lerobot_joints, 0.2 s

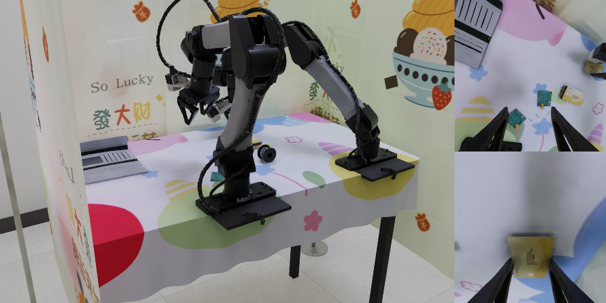R joints 25 136 114 -71 1 -63, 405 -43 19, -5 -3 -100, 100 -4 -5, 52. L joints -7 65 55 -58 0 -28, 249 203 144, 37 -4 -93, 34 -93 17, 64. Camera -823 785 523, 78 -50 -37, -54 -84 0
{"right_j1.pos": 25.2, "right_j2.pos": 136.4, "right_j3.pos": 114.2, "right_j4.pos": -71.3, "right_j5.pos": 0.6, "right_j6.pos": -62.8, "right_grip.pos": 56, "left_j1.pos": -6.6, "left_j2.pos": 65.2, "left_j3.pos": 54.8, "left_j4.pos": -57.7, "left_j5.pos": -0.5, "left_j6.pos": -28.1, "left_grip.pos": 69}

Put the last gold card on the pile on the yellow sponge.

{"right_j1.pos": 28.9, "right_j2.pos": 125.4, "right_j3.pos": 105.2, "right_j4.pos": -70.7, "right_j5.pos": 0.1, "right_j6.pos": -58.0, "right_grip.pos": 50, "left_j1.pos": -6.6, "left_j2.pos": 65.2, "left_j3.pos": 54.8, "left_j4.pos": -57.7, "left_j5.pos": -0.5, "left_j6.pos": -28.1, "left_grip.pos": 69}
